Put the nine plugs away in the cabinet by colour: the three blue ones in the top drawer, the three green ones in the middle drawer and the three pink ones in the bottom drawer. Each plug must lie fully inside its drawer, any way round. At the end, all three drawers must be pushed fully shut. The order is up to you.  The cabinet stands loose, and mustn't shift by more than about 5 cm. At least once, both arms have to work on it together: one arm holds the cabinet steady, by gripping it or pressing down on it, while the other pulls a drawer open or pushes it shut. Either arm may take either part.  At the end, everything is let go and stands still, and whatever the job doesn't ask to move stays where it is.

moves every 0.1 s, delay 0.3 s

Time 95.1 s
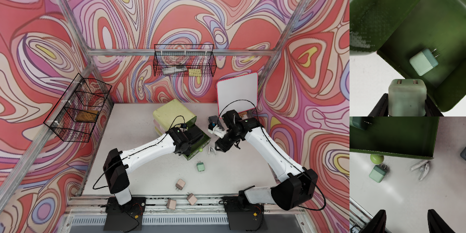C550 R560678347479596516569503572051 L509680346498591541599508486041

R523504509508522503500 L536491528501524496490
R520505508506519502500 L533489524502520495490
R522503509508520502500 L533493526501522496490
R523504509509522503500 L535494527501524497490
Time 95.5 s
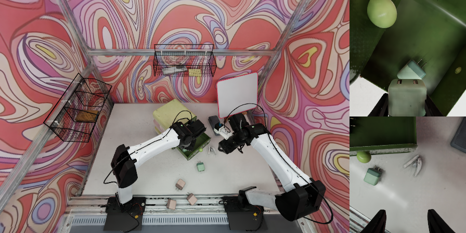C550 R566679345479595525581502558051 L517680353505593537593509465041

R520505509507519502500 L531491524502519496490
R522503508509521502500 L530495524501521498490
R524502510510522502500 L530497523500524500490
R530505507511526502500 L534501527500523499490
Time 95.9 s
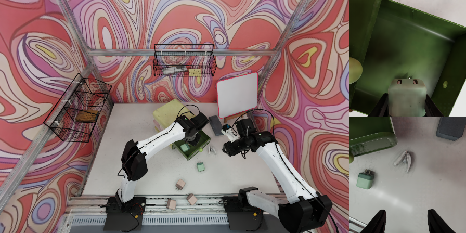C550 R573680344482593533591502542051 L526682361512594533585507448041

R533502507513528501500 L529510525500520499490
R523501510510521500500 L516508512500514500490
R519500511508516500500 L511509507501509498490
R517500512507513500500 L510506505502506496490
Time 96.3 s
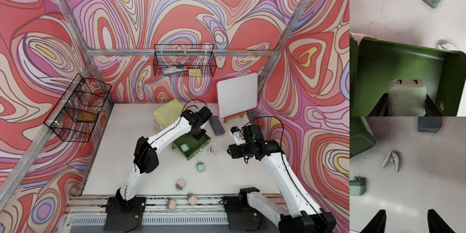C550 R579681342488589543597502524051 L535684369517594529574508433041

R517501511506512500500 L510508507503504495490
R515500509506510499500 L511504509504502494490
R513499510506509499500 L513499512505501493490
R512500510505508499500 L514494512506501492490
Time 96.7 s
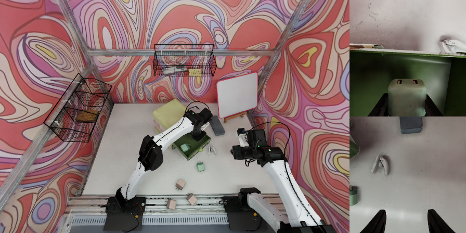C550 R584682342494587550599501510051 L536692370514596523567508427041

R511500510505507499500 L513494512506501492490
R511499511504507499500 L511497510505501493490
R511500510504507499500 L511495511505501493490
R511499510504507499500 L510495510505501494490
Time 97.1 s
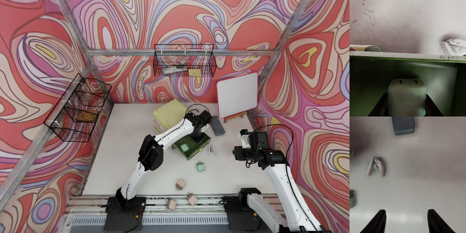C550 R587682341497585552600501505051 L536697370514596523567508426041

R509500510504506499500 L508495508504501495490
R508499510504505499500 L506495506503501495490
R507499511504505499500 L505495505503501496490
R507499511503505500500 L504495505502501497490
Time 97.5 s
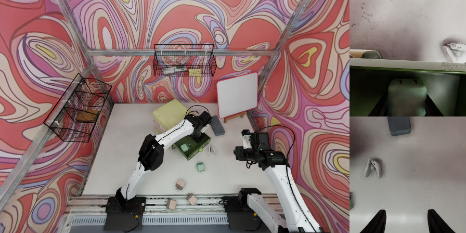C550 R588682341498585553600501502051 L538698371517595525567508426041

R507499511503505500500 L504495505502501497490
R505500509503504500500 L504494505502501497490
R503500506 L504495504502501497490
R501500504 L504495504502501497490
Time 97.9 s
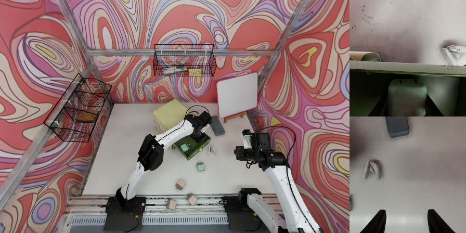C550 R589682342499584554600501500051 L538698372518595526567507426041

R501500502 L504495503502500498490
L503495502
L502495501
L502495501
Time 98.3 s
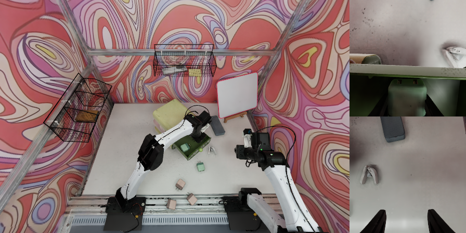C550 R590682344501583556600501498051 L538698373519595526567507426041

L502495501
L502495501
L502495501
L502495501
L502495501
L502496500
L502496500
L501497500
L501498500
hold
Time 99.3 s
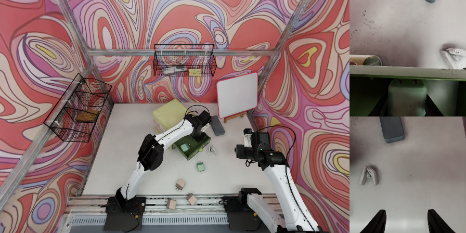C550 R590682344501582557600501497051 L539698373519594526567507426041

hold
hold
L500500499500500500514
L500500499500500500510
L500500499500500500507
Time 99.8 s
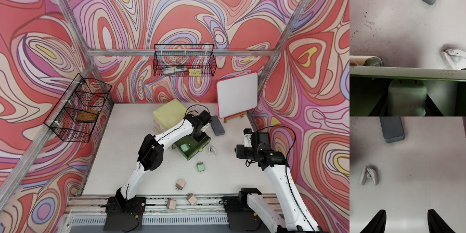C550 R590682344501583556600501497051 L539697373520594527567507426041

hold
hold
hold
hold
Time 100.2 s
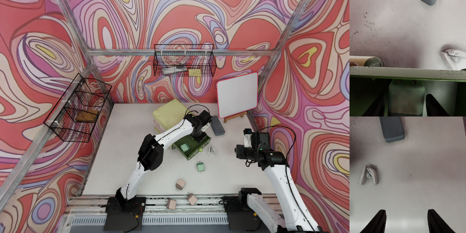C550 R590682344501583556600501497051 L539697373520594527567507426051

L498489497
L497478496
L495458492500499499500
L494442489500497499500
L494442480501489498500
L495450471501483498500
L498475460499478500500
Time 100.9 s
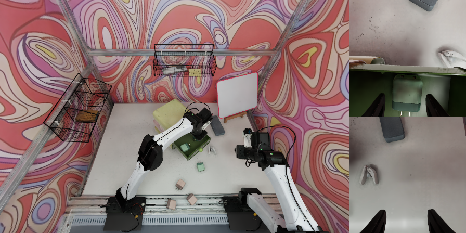C550 R590682344501583556600501497051 L539690373522593529567507426051

L503486458500476500500
L501493469501479500500
L501501471502478500500
L502508471503476500500
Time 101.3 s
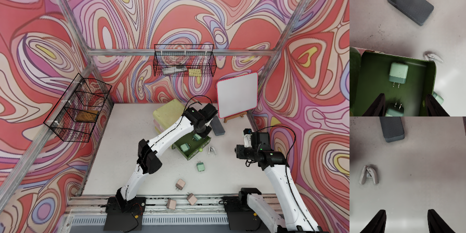C550 R590682344501583556600500497051 L542672365524591535577504436051

L501510477503478500500
L503515476505477499500
L502519475507476498500
L499517481507478498500
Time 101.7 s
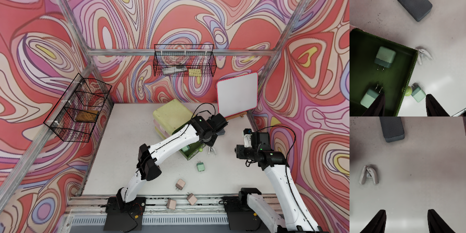C550 R590682344501583556600500497051 L545672353519590540587503451051

L498521484508477497500
L496524487509476497500
L493523490509478498500
L491527492509477498500
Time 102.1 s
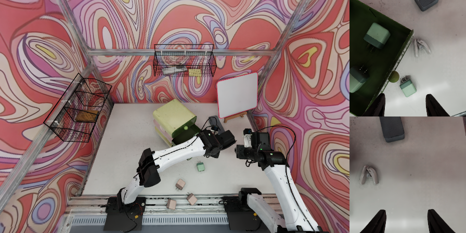C550 R590682344501583556600500497051 L547678343511589545594504467051

L490531491510477498500
L489529493509479499500
L489532493509479500500
L490535494509479500500
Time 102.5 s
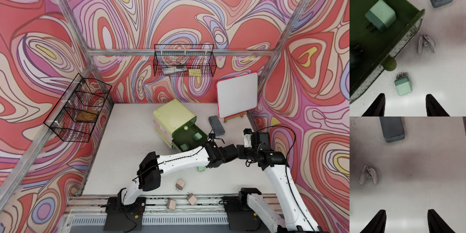C550 R590682344501583556600500497051 L546686338504586551599503487051

L489540494508480503500
L490545495506484506500
L491543498505489507500
L491537500504492507500
